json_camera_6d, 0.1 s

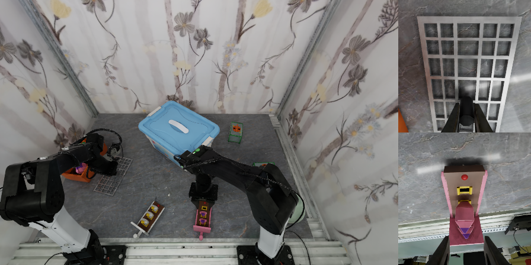R 18 287 682, 1 89 46, 99 6 -13, 41. L -416 192 845, 2 51 86, 97 19 -14, 19. Camera 803, 1 -63 -77
{"right": {"position": [0.018, 0.287, 0.682], "rotation": [0.145, -0.458, 0.877, 0.989, 0.057, -0.134], "gripper": 0.041}, "left": {"position": [-0.416, 0.192, 0.845], "rotation": [0.235, -0.838, 0.493, 0.972, 0.191, -0.139], "gripper": 0.019}}

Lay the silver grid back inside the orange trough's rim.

{"right": {"position": [0.018, 0.287, 0.682], "rotation": [0.145, -0.458, 0.877, 0.989, 0.057, -0.134], "gripper": 0.042}, "left": {"position": [-0.416, 0.192, 0.845], "rotation": [0.235, -0.838, 0.492, 0.972, 0.190, -0.140], "gripper": 0.015}}
